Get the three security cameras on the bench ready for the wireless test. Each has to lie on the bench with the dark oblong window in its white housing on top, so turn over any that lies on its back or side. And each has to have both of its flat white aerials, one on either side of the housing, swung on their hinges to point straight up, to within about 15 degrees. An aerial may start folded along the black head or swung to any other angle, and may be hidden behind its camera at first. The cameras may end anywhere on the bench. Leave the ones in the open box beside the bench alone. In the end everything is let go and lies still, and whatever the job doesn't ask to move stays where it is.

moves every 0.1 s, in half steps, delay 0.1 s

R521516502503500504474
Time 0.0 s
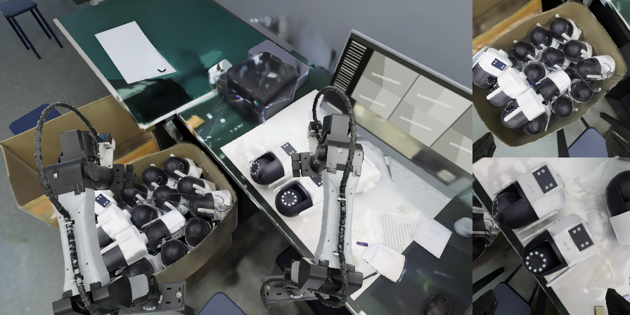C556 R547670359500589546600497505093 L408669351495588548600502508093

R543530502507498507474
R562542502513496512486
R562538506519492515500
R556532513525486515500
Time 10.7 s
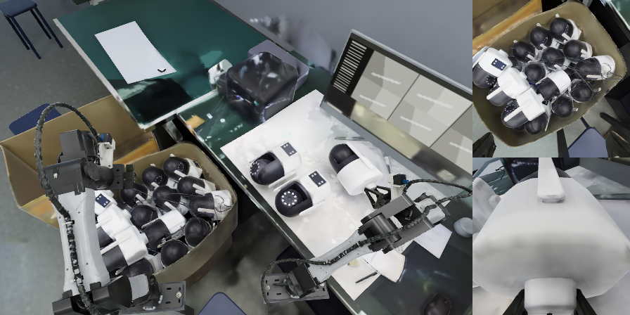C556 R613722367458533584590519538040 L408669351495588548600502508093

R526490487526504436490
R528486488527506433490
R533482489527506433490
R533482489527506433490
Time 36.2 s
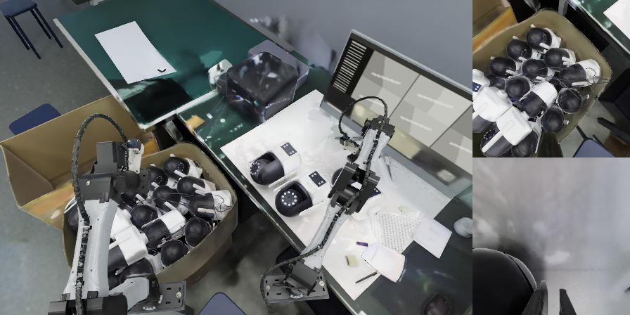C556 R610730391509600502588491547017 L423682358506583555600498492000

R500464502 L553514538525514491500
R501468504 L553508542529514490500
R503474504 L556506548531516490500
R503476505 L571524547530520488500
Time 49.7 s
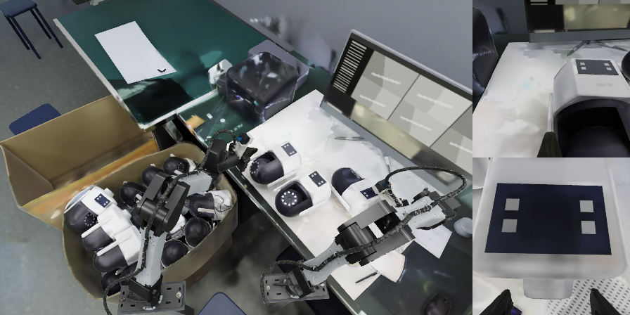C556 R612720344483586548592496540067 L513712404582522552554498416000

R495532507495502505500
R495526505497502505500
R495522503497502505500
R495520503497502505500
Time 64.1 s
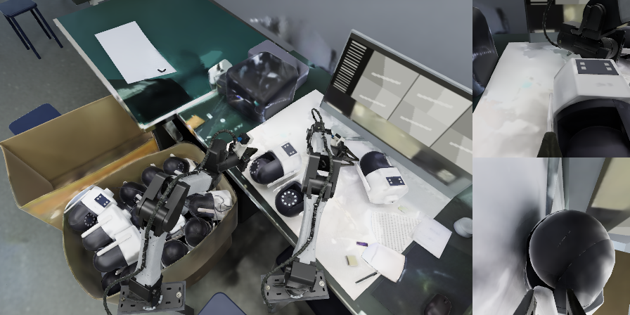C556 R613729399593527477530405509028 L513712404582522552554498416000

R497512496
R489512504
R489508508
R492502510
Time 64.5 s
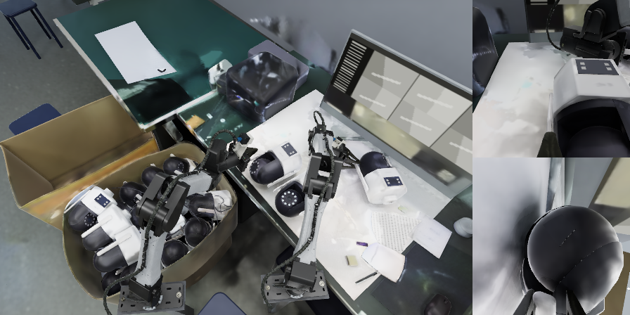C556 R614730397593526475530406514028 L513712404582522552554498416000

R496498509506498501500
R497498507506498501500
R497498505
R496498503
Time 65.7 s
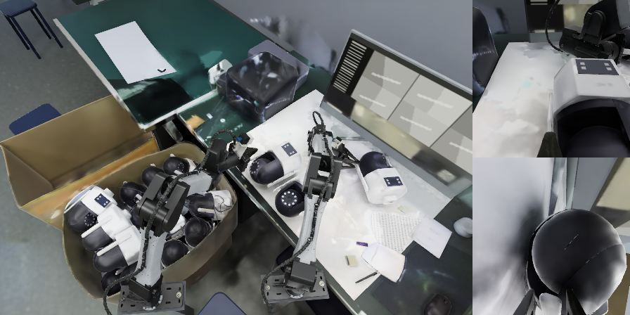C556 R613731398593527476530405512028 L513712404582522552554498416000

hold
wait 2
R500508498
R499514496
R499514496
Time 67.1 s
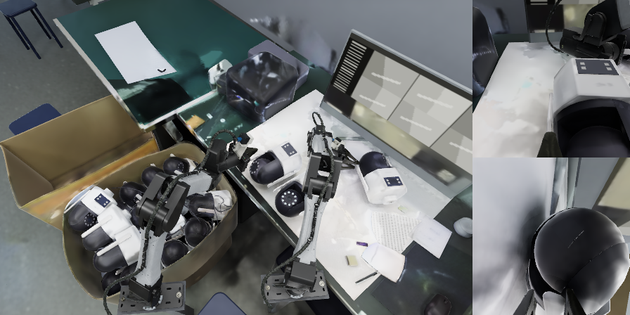C556 R613731397593527476530406513022 L513712404582522552554498416000

R500502500500502500484
R500504500498500500484
R502508498496500499484
R502498498504500499490
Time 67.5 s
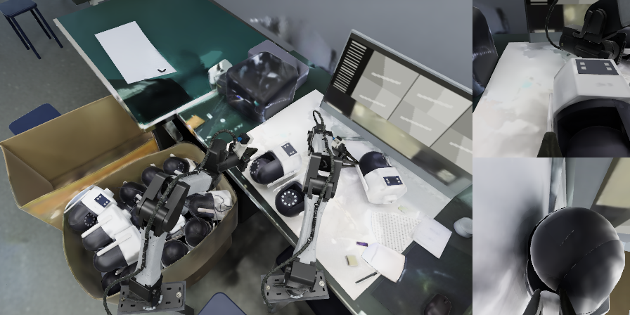C556 R613731397593527476530405510016 L513712404582522552554498416000

R502488500514500499490
R502472498529500500490
R502454502545502503490
R504442501556502507490
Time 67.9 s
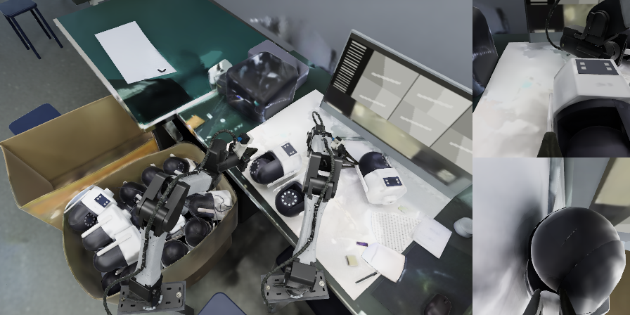C556 R613730397594527478529405507016 L513712404582522552554498416000

R505436503562502506490
R506438499562502504490
R507438496562502504490
R509440492562502502490
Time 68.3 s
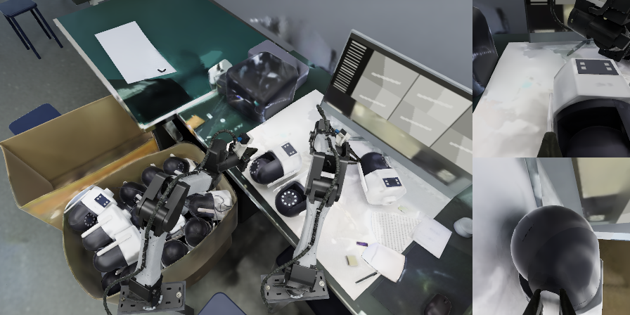C556 R612722396592535485532407482016 L513712404582522552554498416000

R510442490562502502490
R509444486564502502490
R511446484562502502490
R512448477562502502490
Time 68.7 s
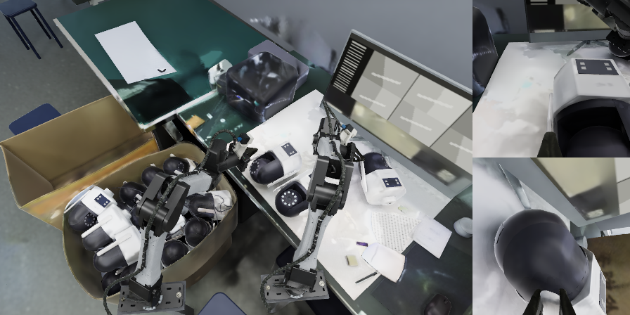C556 R612715394592540495534416458016 L513712404582522552554498416000

R511450475562502502490
R513454471562502502490
R512456469562502502490
R512460467562502502490
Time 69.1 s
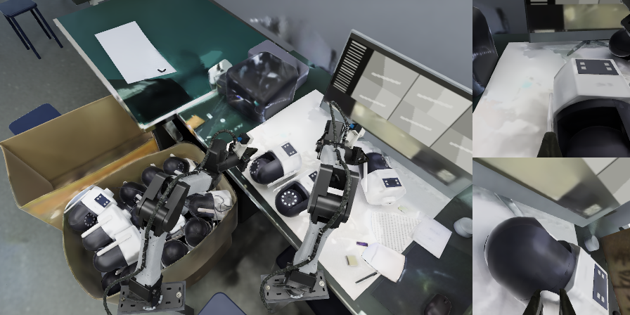C556 R612709389591541506535431437016 L513712404582522552554498416000

R513464465562504504490
R513468463560504504490
R513470461560502504490
R512476459560502502490
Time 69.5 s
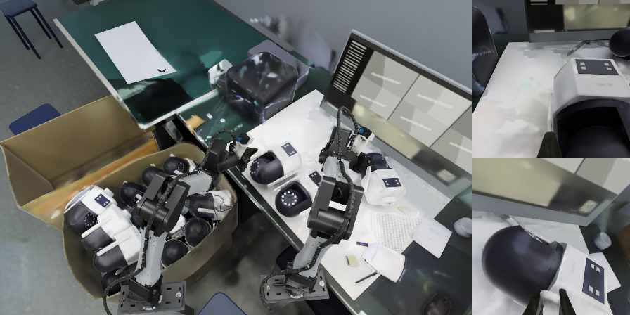C556 R613704384590540516536452420016 L513712404582522552554498416000

R512478459560502502490
R511484461556502503490
R511488465551502502490
R510492469545502501490
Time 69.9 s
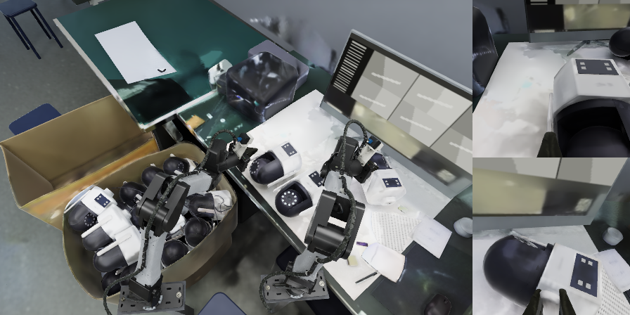C556 R613701377590536526536475410016 L513712404582522552554498416000

R510496480533500502490
R509498484529500502490
R509498486527500503490
R511500482529500502490
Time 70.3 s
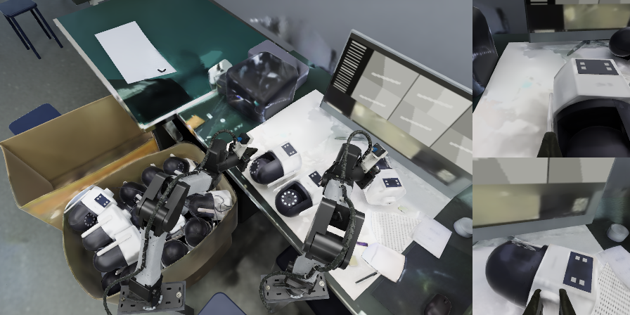C556 R614700374590533530535487407016 L513712404582522552554498416000

R509500482529500502490
R509500482531500502490
R507502486525500501490
R509502492518500500490
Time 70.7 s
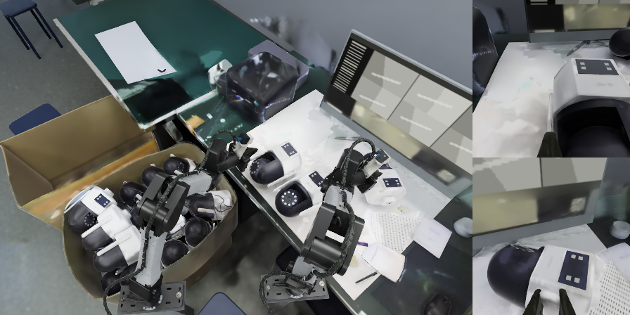C556 R614699371590530532535497406016 L513712404582522552554498416000

R507502496513498502490
R508502498510498500490
R508502498510500500490
R508502498510500500490
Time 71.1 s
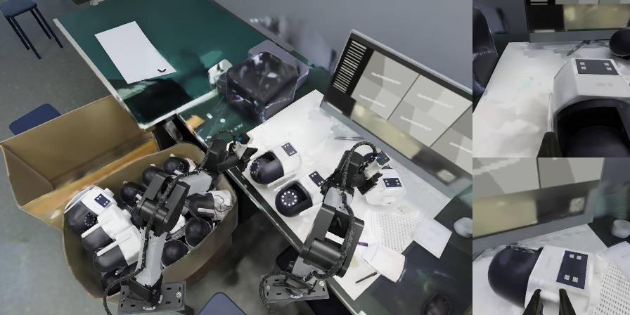C556 R614699370590529533534500406016 L513712404582522552554498416000

R506504499508498500490
R506504501508498500490
R506502501508498500490
R506502501506498501490
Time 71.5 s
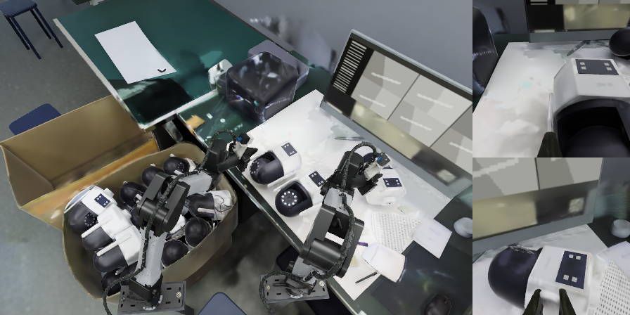C556 R614699370590529533534501406016 L513712404582522552554498416000

R506504501506498501490
R506504501506498501490
R506504501506498501490
R506504501
R504504501506498501540
R502502502506498501540
R489492496504498499540
R473476495504498497514
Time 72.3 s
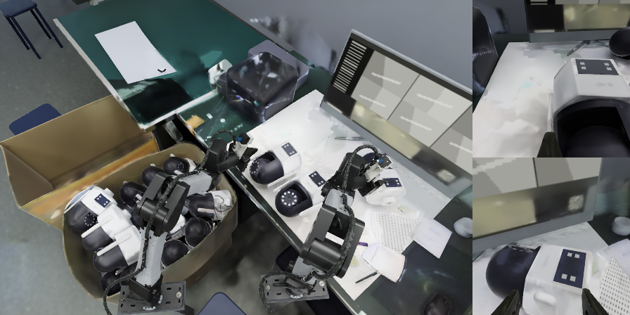C556 R615701369589530533534502406056 L513712404582522552554498416000

R471474496500490498508
R476470495498484500500
R484478493490472502500
R485490495483460505500
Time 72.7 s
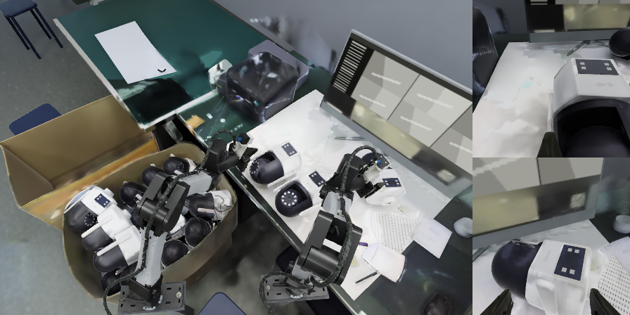C556 R612699368587532537538503408067 L513712404582522552554498416000

R484498489477454507500
R478500492475448507500
R476504491475444507500
R477510486473442507500
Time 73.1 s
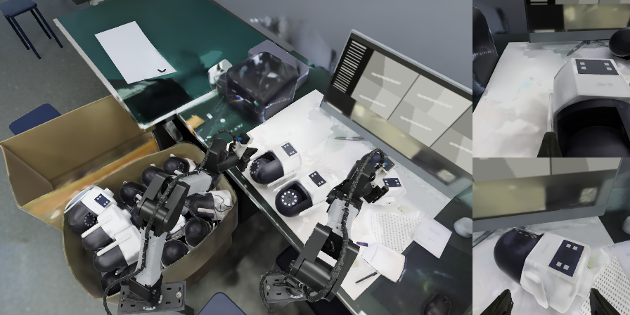C556 R612699364578540548553498415067 L513712404582522552554498416000

R482514481473440507500
R486514480475438507500
R492510481477438507500
R498500482480436504500
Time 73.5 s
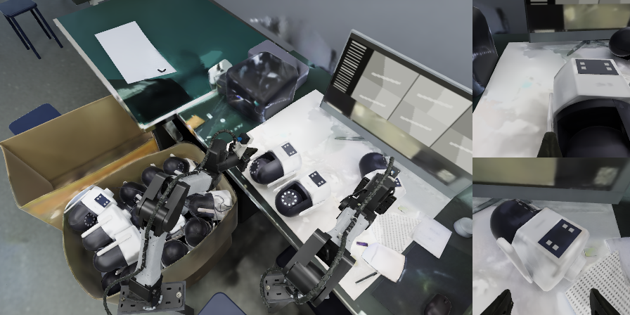C556 R613705356563554556569494428067 L513712404582522552554498416000

R507496486482434504500
R511506485480432504500
R514516487479432506500
R514518487479432506500
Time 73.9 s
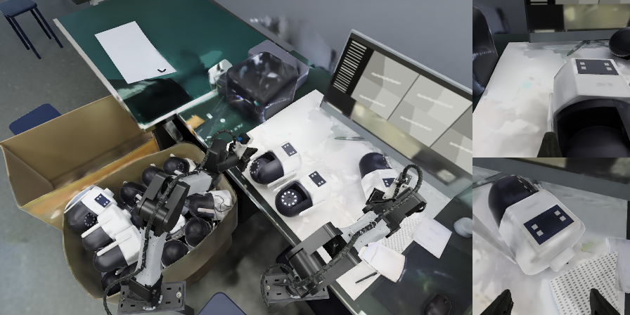C556 R618707350546563563584493446067 L513712404582522552554498416000

R517518495481432506500
R516520499483432505500
R516526509483434507500
R511528516483438507500
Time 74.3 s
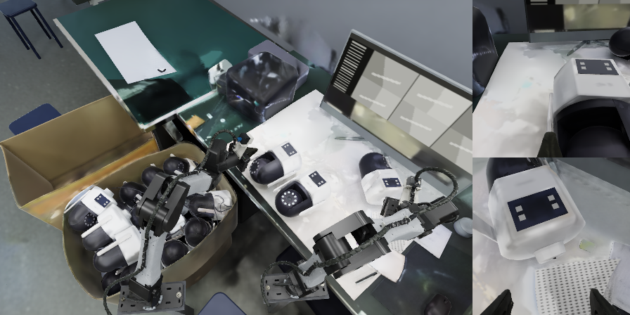C556 R626711346525573564595494470067 L513712404582522552554498416000

R499520516489450504500
R491518518493458504500
R489512516495466503500
R500510520496470503500
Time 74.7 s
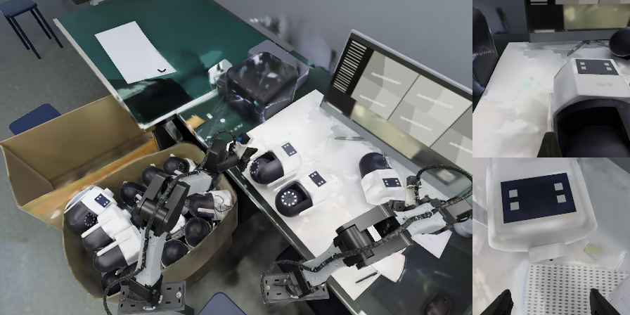C556 R629716348509579561599496489067 L513712404582522552554498416000

R500510520498476502500
R498508519498478502500
R496506519500480502500
R498504521500480502500
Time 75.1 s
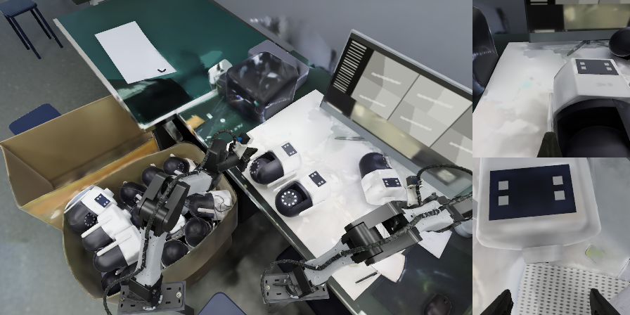C556 R631719348503581559600498497067 L513712404582522552554498416000

R498506523500480502500
R494504522500482502500
R489502518502484502500
R487498515502486502500
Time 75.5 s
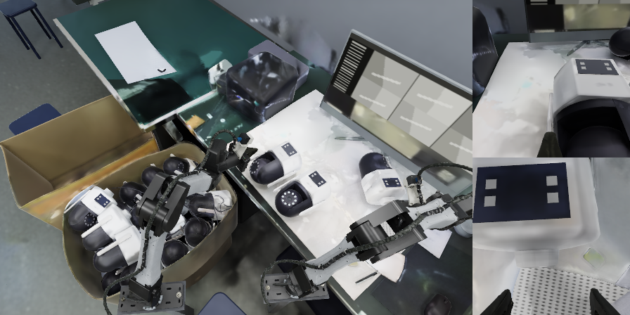C556 R633721349500581558600499501067 L513712404582522552554498416000

R491494514502488500500
R493494516504490499500
R493496516504490499500
R493496514504492499500
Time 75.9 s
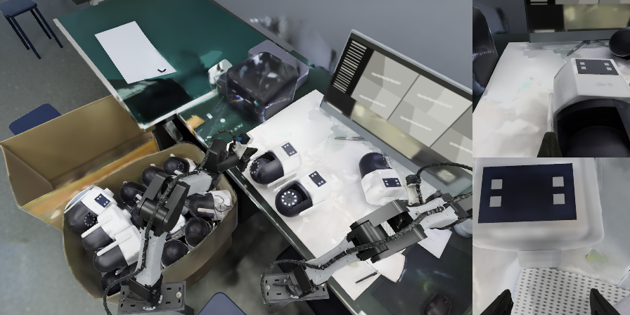C556 R632720350499582558600499503067 L513712404582522552554498416000

R494498509502494502500
R497496505
hold
hold
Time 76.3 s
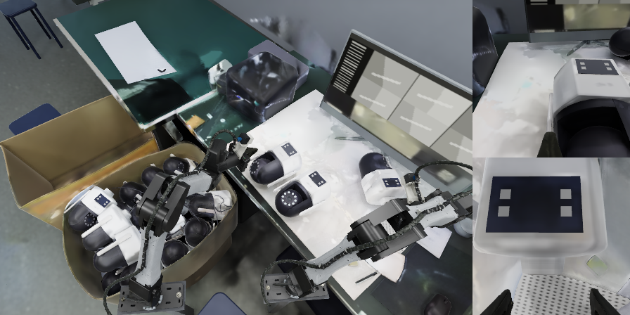C556 R632720351497581559600499506067 L513712404582522552554498416000

hold
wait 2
R494514509498504498500
R487524517498506498500
R482530520496506499500
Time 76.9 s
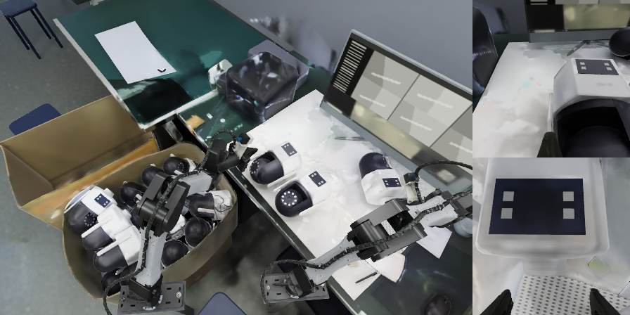C556 R631721352496581559600500507067 L513712404582522552554498416000

R491524518496508499500
R507512513497508495500
R513510505496508493500
R509516502497508495500
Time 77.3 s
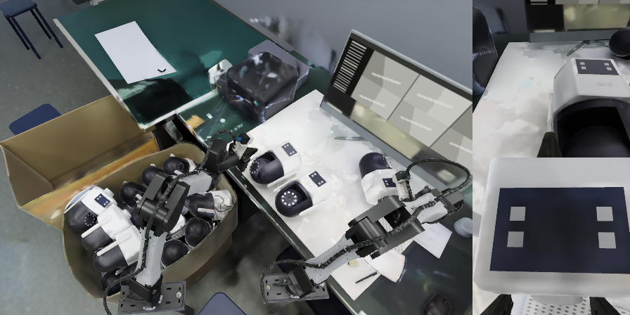C556 R628725356495581559600501507067 L513712404582522552554498416000

R505522503495506497500
R505524503495506497500
R507524505495506497500
R506524499494506499500
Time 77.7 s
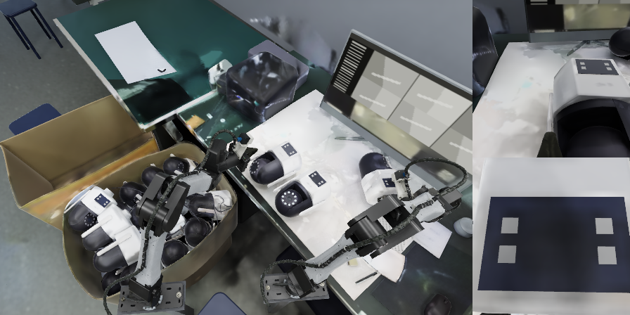C556 R628726358497580560600499507067 L513712404582522552554498416000

R503522495494506499500
R503518493494506499500
R503516493494506499500
R503514493494506499500
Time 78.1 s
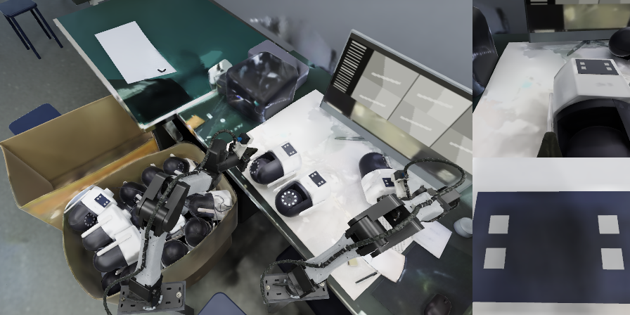C556 R629727358497580559600499506067 L513712404582522552554498416000

R503514493494506499500
R501512496496504501500
R502506498
hold
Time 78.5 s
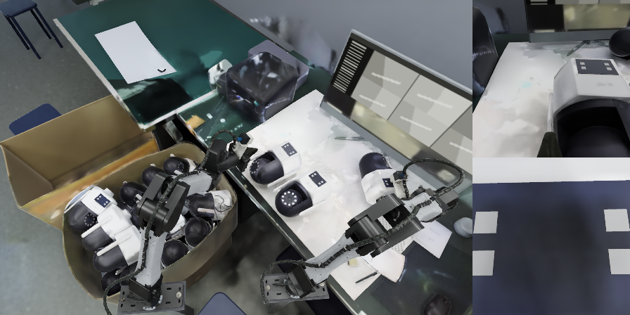C556 R629728358498582558600499504067 L513712404582522552554498416000

hold
hold
hold
R500502498500500500460
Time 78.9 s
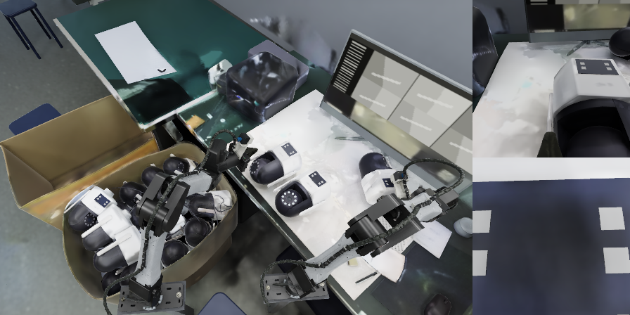C556 R629728358499582557600499504067 L513712404582522552554498416000

R500502498500500500460
R500502498500500500460
R498502498500500500460
R498500498500500500460
